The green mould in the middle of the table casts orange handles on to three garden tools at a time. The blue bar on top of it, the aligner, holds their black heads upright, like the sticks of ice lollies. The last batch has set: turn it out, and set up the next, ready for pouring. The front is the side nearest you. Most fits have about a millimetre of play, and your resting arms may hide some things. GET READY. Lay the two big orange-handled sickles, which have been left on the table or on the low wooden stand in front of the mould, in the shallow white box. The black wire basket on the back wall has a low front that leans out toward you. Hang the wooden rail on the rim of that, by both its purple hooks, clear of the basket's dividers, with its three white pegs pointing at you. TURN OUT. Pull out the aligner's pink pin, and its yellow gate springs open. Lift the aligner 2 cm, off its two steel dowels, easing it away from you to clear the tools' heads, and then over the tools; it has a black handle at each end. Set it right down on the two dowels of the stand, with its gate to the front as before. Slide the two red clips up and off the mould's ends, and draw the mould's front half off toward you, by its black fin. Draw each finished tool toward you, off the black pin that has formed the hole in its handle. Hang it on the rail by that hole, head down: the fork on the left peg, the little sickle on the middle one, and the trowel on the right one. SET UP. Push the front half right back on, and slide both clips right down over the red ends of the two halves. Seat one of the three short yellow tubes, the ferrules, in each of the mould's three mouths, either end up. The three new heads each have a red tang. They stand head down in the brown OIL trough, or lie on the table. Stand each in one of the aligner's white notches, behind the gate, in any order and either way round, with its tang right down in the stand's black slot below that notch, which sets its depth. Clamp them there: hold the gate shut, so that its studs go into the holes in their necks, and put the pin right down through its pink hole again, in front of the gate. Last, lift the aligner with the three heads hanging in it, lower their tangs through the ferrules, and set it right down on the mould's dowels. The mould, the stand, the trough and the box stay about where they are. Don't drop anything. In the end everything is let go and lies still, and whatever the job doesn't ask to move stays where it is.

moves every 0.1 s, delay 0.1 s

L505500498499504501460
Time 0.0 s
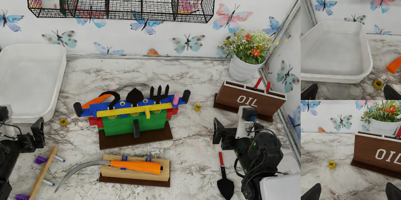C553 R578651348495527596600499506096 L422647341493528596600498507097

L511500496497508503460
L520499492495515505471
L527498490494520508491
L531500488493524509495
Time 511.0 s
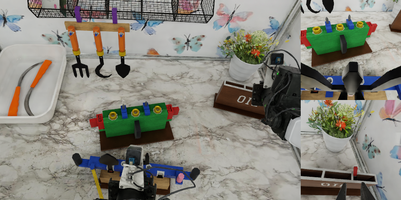C553 R606630367538546580592470474023 L507640305513548586599495487012

R509513499497502498500 L492495504503497504490
R508514497496503499500 L492495504503497504490
R507515497496503500500 L492495504503497505490
R507516497496503500500 L492495504503498505490
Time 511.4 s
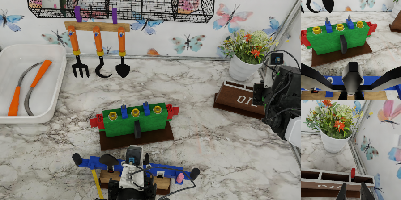C553 R607630368539545580591468474023 L507640305513548586599495488012

R506515497496502500500 L492495504504498504490
R506516497496502500500 L492495504504497504490
R506516497496503500500 L493495503504498504490
R506516497496503500500 L492495503503498504490
R506516497496503500500 L492495503503497504490
R506516497496502500500 L492495504503497504490
R506516497496502500500 L492495503504498504490
R505514497496502500500 L493495503504498504490
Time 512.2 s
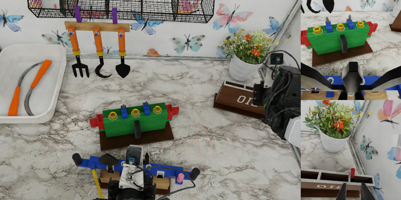C553 R608630368539545580591468474023 L506640305513549586599496488012

R505513497497502500500 L493495504504497504490
R505513497497502500500 L493495503503497504490
R505512497497502500500 L493495504503497504490
R504513497497502500500 L493495504504498504490
R504513497497502500500 L493495503504498504490
R505513497497502500500 L493495504504497503490
R504513497496502501500 L493495503503497504490
R504514497496501501500 L493495504504497504490
R504514497496501500500 L493495503504498504490
R504514497496501500500 L493495504504498504490
R503514497496501501500 L493495504504497503490
R503513497496501501500 L493495503503497504490
R507517503497501501500 L493500503504498504490
R510521509497501501500 L493504502504498504490
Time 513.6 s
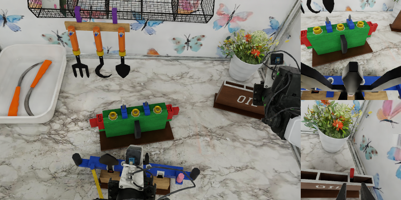C553 R608630368540545580591467473023 L506640305513549586599496488012

R509520509 L493504502504498504490
R509516512 L493502502504498505490
R507509513 L493498503504498504490
R508507515502500501500 L493496503504498504490
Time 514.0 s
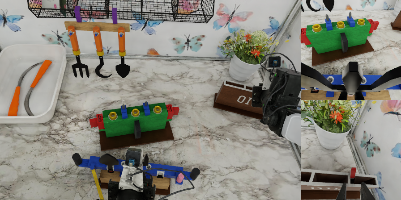C553 R610636370541548578590467473023 L506642305513549586599496488012

R506507510 L493497502504498504490
R505509508 L493497502504498504490
R505508508 L493497502504498504490
R505508509 L493497502504498504490
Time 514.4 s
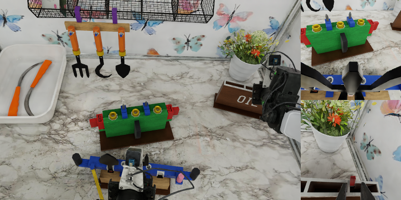C553 R612636373541547578590467472023 L506642305513549586599496488012

R505510509500499501500 L493497502504498504490
R505510509 L493497502504498504490
R505510507 L494497502504498504490
R504508505 L494498502503498504490
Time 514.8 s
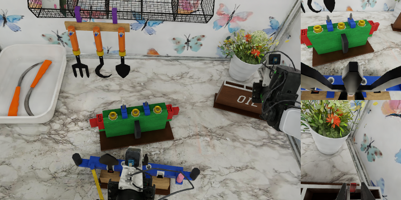C553 R613638375541546579590468472023 L506642305512548587599496488012

R502506503 L495498501503499504490
R502506503 L495498501502499504490
R502506502 L495498501502499504490
R502506502 L495498501502499504490
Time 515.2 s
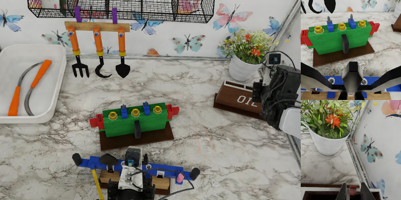C553 R613638376541546579590468472023 L506642305512547587599496489012

R502507501 L495498501502499504490
R502507501 L495498501502499504490
R502507501 L496498501502499503490
R502507501 L497499500
R502507501
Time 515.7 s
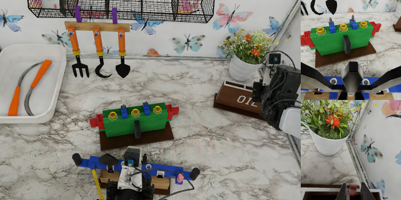C553 R613638376541546579591468472023 L505641306510546588599499489012

R502507501
R500505501
hold
hold
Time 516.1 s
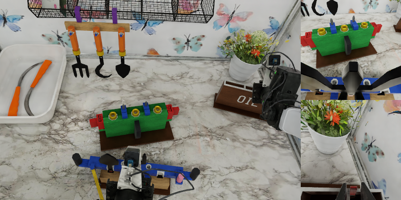C553 R614640376540547579591468473023 L505641306510546588599499490012

hold
L501501503
L502501506
L502501506
L503500505
L503499504
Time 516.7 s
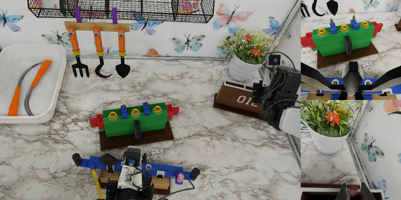C553 R614639376540547579591468473023 L504642306509546589599501490012

L503500503
L503500502
L503500502
L502500502
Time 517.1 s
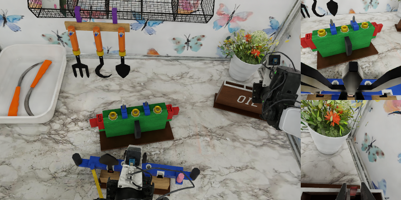C553 R614639376540547579591468473023 L504642307509545589599502489012

L502500502
L502500502
L502500502
L502500502
L502500502
L502501500
L502501500
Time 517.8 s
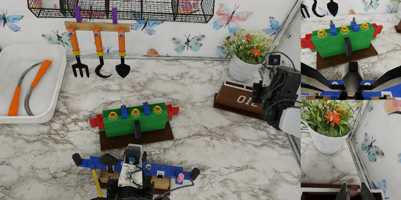C553 R614639376540547579591468473023 L505641307509545589599500490012

L501501499
L502501499
L502501499
L502501499
L502501499
L502501499
L501501499
L501501499
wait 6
L500503500500500501490
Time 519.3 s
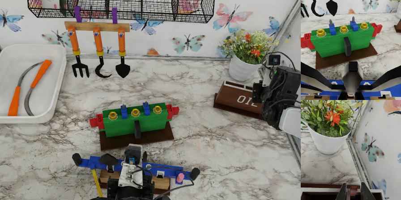C553 R614639376540547579591468473023 L505642307509546589599500490012

L500506500500500502490
L500508500499500503490
L500510500499500504490
L500510500499500504490
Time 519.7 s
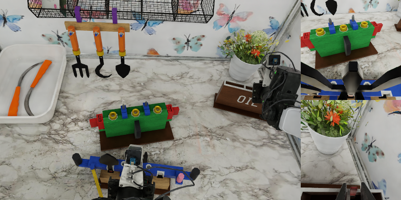C553 R614639376540547579591468473023 L505643307509546588599501489012

L499510500499500504490
L499508500499500503490
L499506500
L499503499
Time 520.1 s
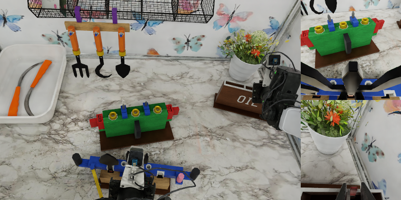C553 R614639376540547579591468473023 L505645307508547588599503490012

L499503499
L499503499
L499503499
L499503499
L499503499
L499503500
L499503500
L499502499
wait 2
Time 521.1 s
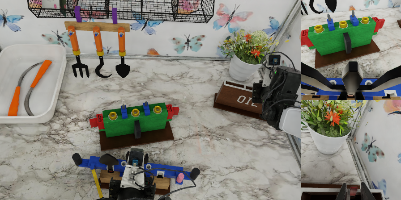C553 R614639376540547579591468473023 L505645307508547588599504490012

R501500500501500500477 L499505499
R500500500501500500477 L499509500500500500490
R500500500500500500491 L499513500501500499490
R500500500500500500492 L499516500501500498490
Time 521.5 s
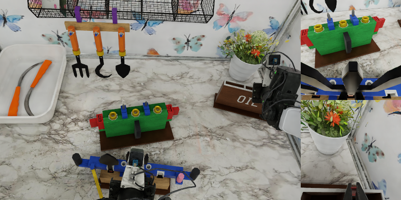C553 R614639376540547579591468473008 L505647307507547588599504490012

R501493499501500501492 L499515500501500497490
R502486499501500503492 L499514500501500497490
R508479495504499508492 L500509500
R514472492508499514492 L500504500
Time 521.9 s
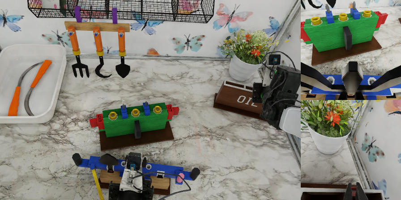C553 R614639376539548579591469474008 L505651307508546588599501490012

R518463489513500519492 L500501500501500499521
R519457488514500521492 L500501500501500499521
R514449489513500517492 L500500500501500499517
R510443491511500513492
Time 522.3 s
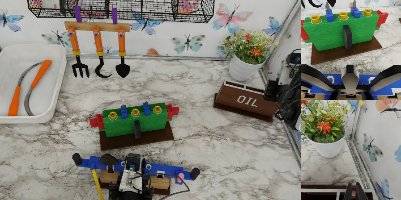C553 R620634374530548583595489472008 L505652307509546588599501490031

R505439493507500507492 L499495492
R501439494504500504492 L498490485
R498455493502500503492 L497489485
R498457492 L496475480
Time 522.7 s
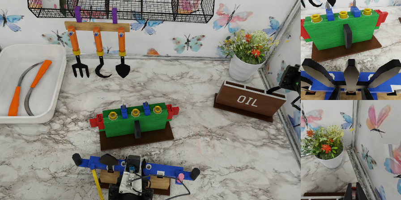C553 R622618374527544586596497471008 L504652305509546588599502489031

R498455491 L496458479501499497500
R498453492 L497440480502498496500
R497455491 L495432484503497496500
R492465488499500504492 L490436492504496499500
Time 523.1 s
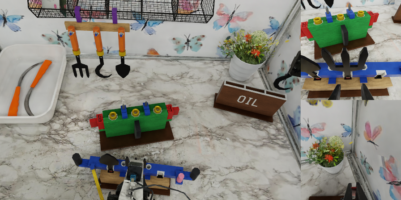C553 R623605375527542587596498471008 L506643298512548587599500487031

R486475486497500507492 L487442496504497501500
R484481486497500508492 L486452498503497503500
R472489484497499514492 L489463503503496498523
R458494483497498520492 L491472507503495494523
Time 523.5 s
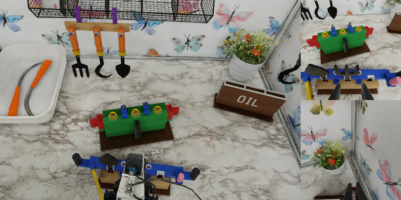C553 R622598374526544586595502470008 L506628297511548587599499488036

R460496485498498518492 L492480508503496493512
R458496484499498520492 L495478513502494487500
R457496483499499522492 L497476518501492481500
R464496484499499519492 L499477516501493481500
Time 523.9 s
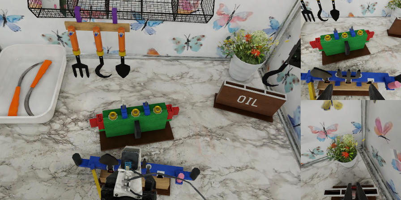C553 R611598372516550585595517472008 L504625299510548587600495492054

R459499483498499521492 L501477516500493479500
R457502483497499523492 L503477516499494477500
R463504484497499520492 L503479514499494479500
R459505483496499521492 L503477514500494477500
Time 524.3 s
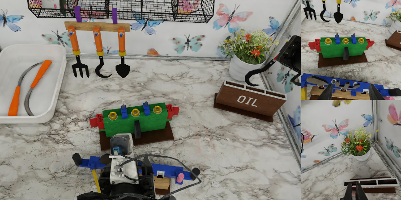C553 R600597370506552585590533473008 L504622304510547588598481499054

R458507481496499523492 L505476515499494475500
R464506483496499520492 L504478513500495478500
R460505482496498521492 L503476515499494477500
R459503482496499523492 L505475516499494475500
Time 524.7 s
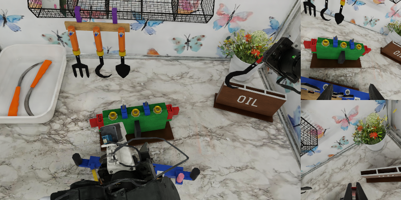C553 R589599368494554584583549474008 L504619308512546588594466505054

R464503483497499519492 L504476514500494478500
R460503483497499521492 L505472515500494475500
R459503483497499523492 L506469516500494473500
R465501485498499519492 L505471514500495476500
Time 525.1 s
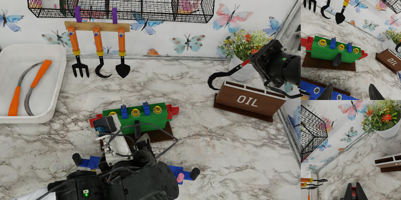C553 R578601365483555582573563473008 L504618313513546588587452512054

R462499486498499520492 L505469515501494475500
R460496487499499522492 L506468515501494473500
R466496487500499519492 L505470513501495476500
R463496487500499521492 L505469516500494475500
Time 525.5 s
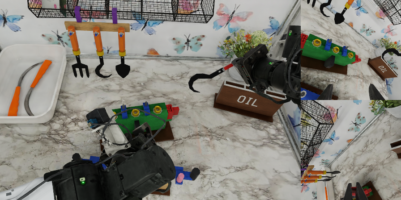C553 R566603362471554579561574471008 L505615317515545588577438518054

R462495487500500523492 L505469517500494474500
R467494488500500519492 L505471514501495477500
R464493488500499521492 L505473515501494476500
R462492488500499522492 L506473516500494475500
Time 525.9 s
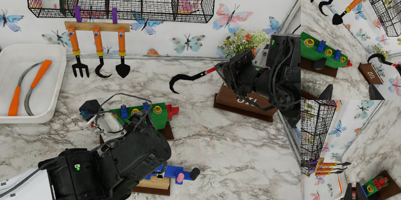C553 R555605359461550577546583470008 L505611322517543588563426524054

R468493489500499519492 L506474515500495477500
R464493488500499521492 L507474517500494476500
R463492488501500523492 L508476517500494476500
R468493489501500520492 L507479515500495479500
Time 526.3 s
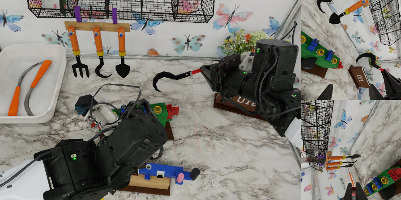C553 R544606357452544576531589468008 L505607326519541589548417528054

R468491489501500520492 L506478516500495478500
R472488492501501520492 L506477515501495478500
R471490491501500519492 L506476515501495479500
R480490492501501514492 L506479511501497483500
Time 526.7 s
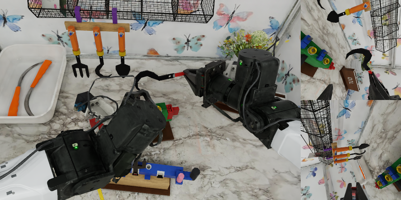C553 R533606354443536574515593466008 L506604330520540590533411532054

R485491494502501513492 L506480510501497484500
R488492495502502511492 L505480509501497485500
R487496494501502510492 L505481509502497486500
R488496494501502509492 L504482509502498487500
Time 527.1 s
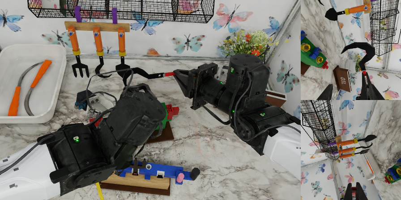C553 R527605353438529573504594466008 L506603333520539590522409534054

R491496496501502508492 L504482508502498488500
R493498497500502507492 L503482508502498489500
R493499497500502507492 L504482507502498489500
R493501497500501506492 L504482507502498489500
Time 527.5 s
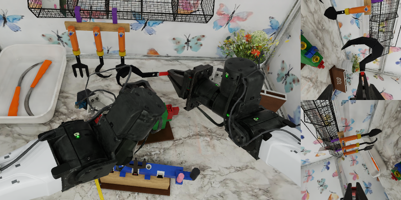C553 R523604352436524573497594466008 L506602334521538590516408535054

R494504497499501505492 L504483507502499490500
R497504498499502503492 L503483506503499491500
R499504498 L503484504503500493500
R500504498 L503484503503500493500
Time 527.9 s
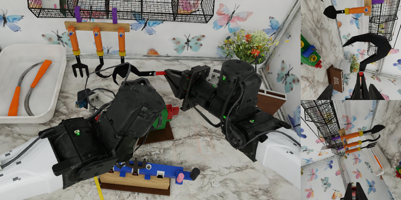C553 R521604352435522573493594466008 L507601335521538590512407536054

R501504498 L503485503503500494500
R500505498 L503485503503500494500
R500504498 L502485503503500494500
R501502498 L503485503503500494500
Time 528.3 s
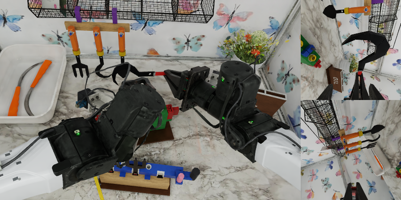C553 R521604351436522573493594466008 L507601335521537590512407536054

R501502499 L502485503503500494500
R501502498 L502486503503500494500
R501502498 L502486503502500495500
R501502499 L502486503502500495500
R501502499 L502486503502500495500
R501502498 L502487503502500495500
R501502498 L502487503502500495500
R501502498 L501487503502499495500
R501502498 L501487503502499495500
R501502498 L501487503502499495500
R501501499 L501487503503500496500
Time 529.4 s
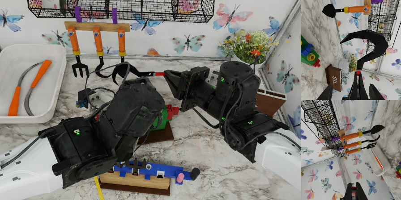C553 R521605351436522574493594466008 L507601336522537590510407536054

L501487503503500496500
R500498499 L501487503503500496500
R500498499 L501487503503500496500
R500498499 L501487503503500496500
R500498499 L501487503503500496500
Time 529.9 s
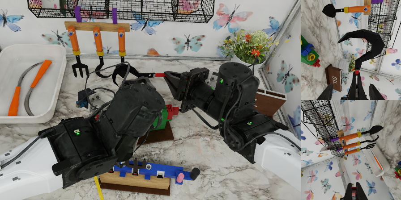C553 R521605351436522574493593465008 L507600336522537590510407536054

R500497499 L501488502502500496500
R500498499 L501490501502500497500
R501498499 L501491500
R501498499 L501493500
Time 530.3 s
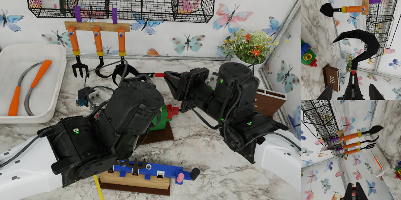C553 R521605351437522574493593465008 L507599336522535591508406534054

R500498499 L501494500
R500497499 L501494500
R501497499 L500494500
R500497499 L500494500
R500497499 L500495508
R500497499 L500496517500499499500
R500498499 L501498523
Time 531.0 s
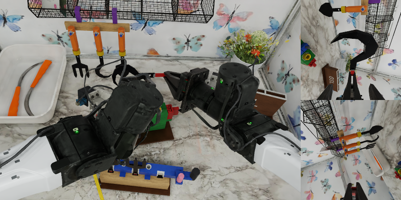C553 R521605351437522574493593465008 L507598337522535591507406534054

R501498499 L504502523
R501497499 L505504514
R501498499 L506502511
R501497499 L507500509
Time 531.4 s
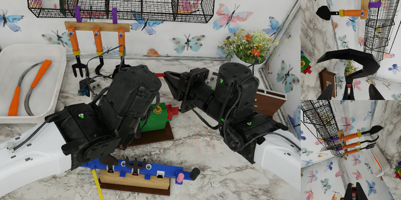C553 R521605351437522574493593465008 L506600344520536591506407535054

R500497499 L506499510
R500497499 L505500510
R501497499 L505502508501501500494
R501498499 L505504506501501500494
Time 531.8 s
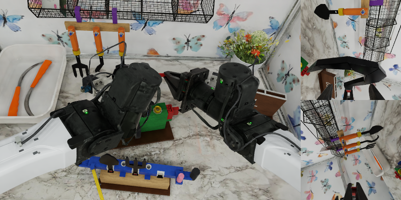C553 R521605351437522574493593465008 L507600347521536591506407535053

R501498499 L504505505
R500498499 L503504503
R500497499 L502504502
R501497499 L502505501
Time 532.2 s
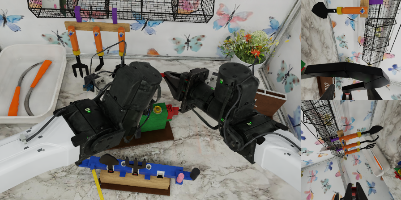C553 R521605351437523574493593465008 L508600348521534591505406534049

R501497499 L502506501
R501497499 L502506500
R500497499 L502506500
R501497499 L501506500
R501497499 L501506500
R500497499 L501506500
R501497499 L501506500
R501497499 L501506500
R500497499 L501506500
R501497499 L501506500
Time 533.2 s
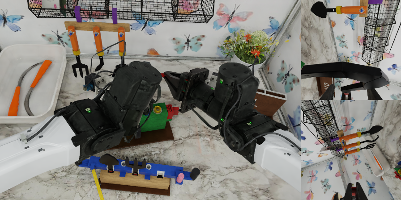C553 R521605351437523574493593465008 L508600348522534592505406534049

R501497499 L501506500
R500497499 L500504500
R500497499
R501497499
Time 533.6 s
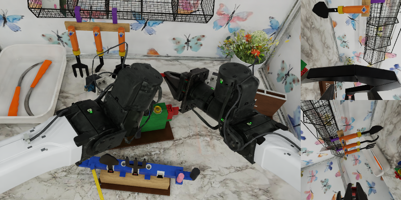C553 R521605351437523574493593465008 L509602348522535591507406534049

R501497499
R500497499 L500500500500499500460
R500497499 L500500500500499500460
R501497499 L500500500500499500472
